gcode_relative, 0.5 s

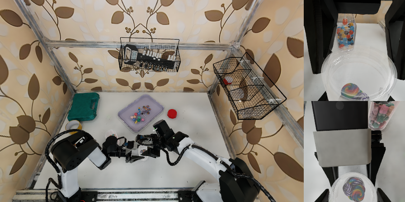R 211 -28 125, 4 70 -72, 100 -6 -1, 55. L 211 -19 73, 0 -99 -16, -100 0 1, 55. Camera -61 -50 850, 64 -3 -77, -1 -100 2

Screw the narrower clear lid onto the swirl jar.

T1 G91 G1 X1.6 Y3.3 Z4.9 A1.3 B-1.1 C0.3 S88.9
T2 G91 G1 X0.0 Y0.0 Z0.0 A0.0 B0.0 C0.0 S38.6
